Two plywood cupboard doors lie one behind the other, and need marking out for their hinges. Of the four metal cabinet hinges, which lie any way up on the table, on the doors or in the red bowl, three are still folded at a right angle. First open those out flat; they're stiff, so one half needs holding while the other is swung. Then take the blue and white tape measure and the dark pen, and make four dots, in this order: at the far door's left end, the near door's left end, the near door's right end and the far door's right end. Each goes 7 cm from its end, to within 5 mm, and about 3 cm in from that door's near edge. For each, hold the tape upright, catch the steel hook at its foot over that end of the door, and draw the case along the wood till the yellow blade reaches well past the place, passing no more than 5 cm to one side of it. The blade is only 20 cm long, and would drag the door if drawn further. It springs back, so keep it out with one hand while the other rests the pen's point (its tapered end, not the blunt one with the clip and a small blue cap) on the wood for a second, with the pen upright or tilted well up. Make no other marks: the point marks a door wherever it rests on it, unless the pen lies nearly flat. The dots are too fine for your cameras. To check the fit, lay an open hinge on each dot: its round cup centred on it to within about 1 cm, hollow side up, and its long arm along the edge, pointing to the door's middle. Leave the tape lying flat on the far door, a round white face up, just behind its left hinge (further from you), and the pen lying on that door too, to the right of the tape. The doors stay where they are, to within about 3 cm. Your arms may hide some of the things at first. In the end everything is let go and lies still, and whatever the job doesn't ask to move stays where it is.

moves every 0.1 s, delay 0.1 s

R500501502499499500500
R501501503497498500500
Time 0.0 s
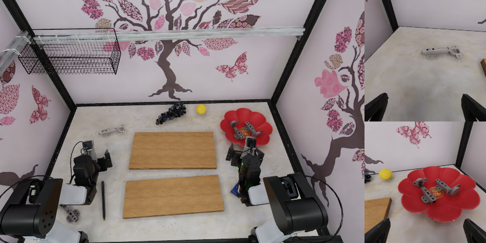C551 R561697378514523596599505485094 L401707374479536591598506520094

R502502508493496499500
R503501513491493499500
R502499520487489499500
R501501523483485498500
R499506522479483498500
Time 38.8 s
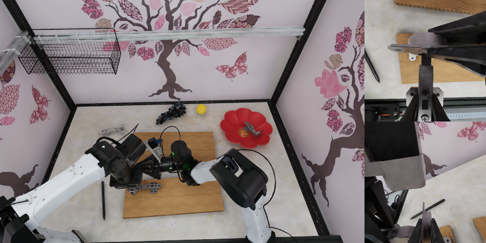C551 R451687346401509493498545589011 L453689330508599511600492505015

R500500505479502499490 L501504504519499501490
R500501505479503499490 L501504505519499501490
R500500506480503500490 L502503506519499501490
R501500506480503500490 L502503506519500501490
R501500506480503500490 L502503507519500501490
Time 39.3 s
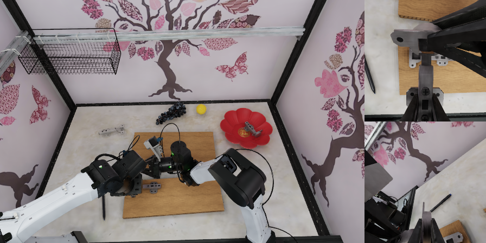C551 R451688346401509492500567574011 L453693328506594533600492505015

R501500507480503500490 L502503508520500501490
R501499507480503500490 L502502509520499501490
R501499507480503500490 L502501509521499502490
R502498507480503500490 L502501510521499502490
R502498507480504500490 L502500511522499502490
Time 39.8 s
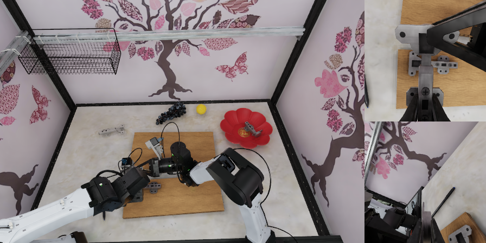C551 R451691346401510492504583555011 L453696328504585552600492505015

R501497506482504501490 L502499511521499501490
R501497506484503501490 L501498511519499502490
R501496505488503501490 L501497510516499502490
R501495505491503501490 L501495509513499502490
R500494504494502501490 L500494508510500501490
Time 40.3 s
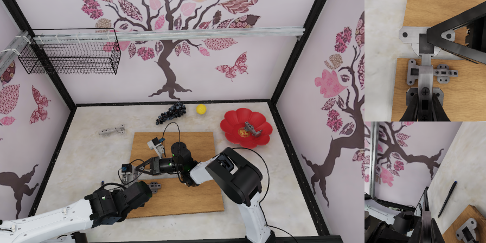C551 R451692347401510492506593537011 L453698329503575566600492504015

R500494504497502501490 L500494508508500501490
R500494504497502501490 L500494507507500501490
R500494504497502501490 L500493507507500501490
R500494504497502501490 L500493507506500501490
R500494504497502501490 L500493507506499501490
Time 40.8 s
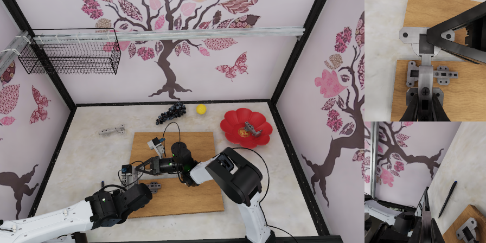C551 R451692347401510492506593537011 L453699329503573568600492504015

R500495503496502501490 L501494506505499501490
R500496502496502501490 L501494505505499500490
R500497502495501500490 L501495505504499500490
R500499501496501500490 L501497504
R499499500497501500490 L501498503
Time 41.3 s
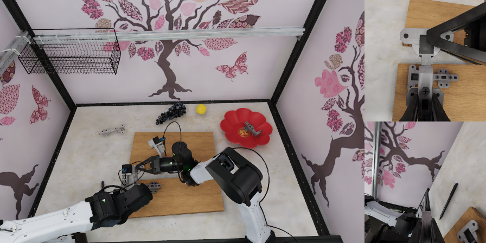C551 R451691348401508493505593536011 L453697330502570571600494503016

L501499502
hold
hold
hold
hold
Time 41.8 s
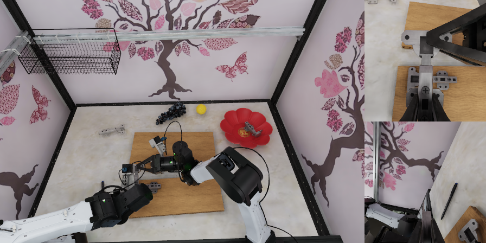C551 R452691349401508494506594533011 L454697331502569572600494503016

hold
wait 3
R499499499502500500532
R499499499502500500532
R500498499503499500524
R502498498505497501500 L498500498
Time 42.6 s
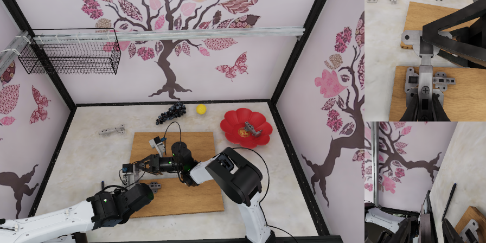C551 R451692350401509496508595529041 L454697332502569573600492504016

R502497497505496501500 L497501497
R502497497505497501500 L497501497
R503497498505497501500 L497501497
R504497499503498501500 L497501498
R510497499502498501500 L498500498
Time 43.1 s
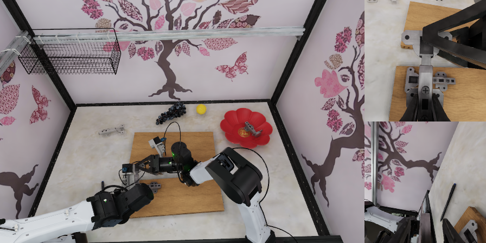C551 R451692349401510496508595531041 L454697331502569573600492504016

R515497499
R525496500
R532497499
R534497498
R533498498500500500500
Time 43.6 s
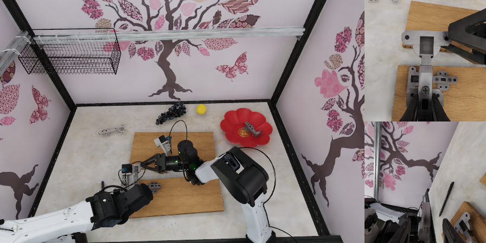C551 R457691350401509495507594533041 L453697331501569572600494504016

R531500500499503497500 L503500500499502499490
R531502502499505494500 L505500501499503500490
R535505508497510490500 L510501502499507500490
R539511512495514486500 L515501503499510501490
R543518516492518483500 L522502506499515501490
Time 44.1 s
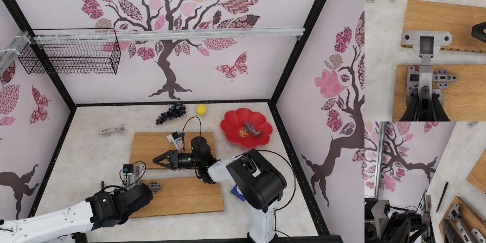C551 R471687353401513502513593534041 L454697331504570571600495499016

R544523518491520481500 L527503507499517501490
R533526512491516484500 L522503507499514501490
R534528511490516483500 L525503507499515501490
R538529512489518482500 L527501508499517501490
R532525509491515486500 L524500508499514500490
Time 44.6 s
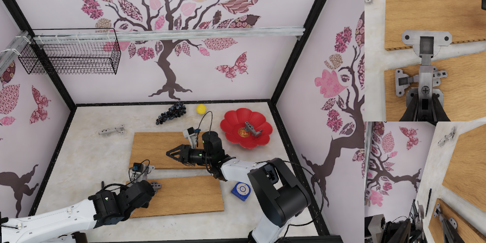C551 R483687360406526520531591528041 L460699331512572568599499484016

R536523512492517485500 L527498508499516499490
R539525513491518484500 L531496509500518498490
R533523509491515486500 L527496508500514498490
R537520512492517485500 L530496509500516498490
R539517514493518484500 L532496509500518498490
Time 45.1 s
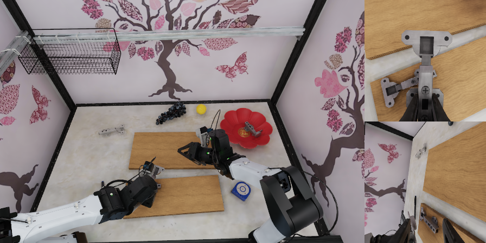C551 R496692366418544536551585513041 L467701333522576562593503464016

R532513512494515487500 L527495509500514497490
R535510515495516487500 L528495508500515498490
R537511516495517486500 L530495508500517498490
R544512519494520484500 L534496510500519498490
R548511521494522482500 L536497511499521498490
